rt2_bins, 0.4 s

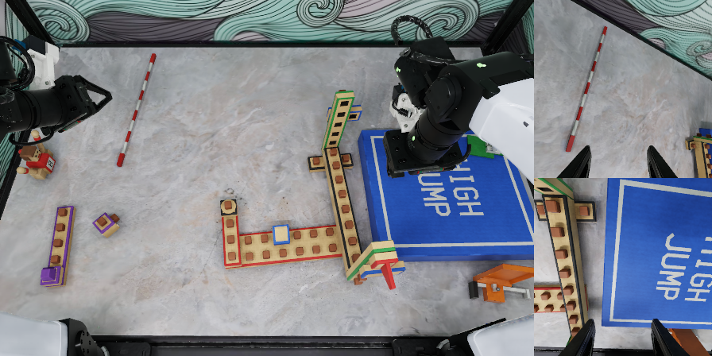R 299 -227 159, 11 -3 -99, 12 -99 4, 51. L 425 319 181, 64 -35 -68, 9 -85 52, 51. Camera -3 7 717, 45 0 -89, 0 -100 0

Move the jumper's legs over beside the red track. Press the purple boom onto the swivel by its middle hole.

0 140 97 132 118 120 105 115 101 151 99 154 157 131 115
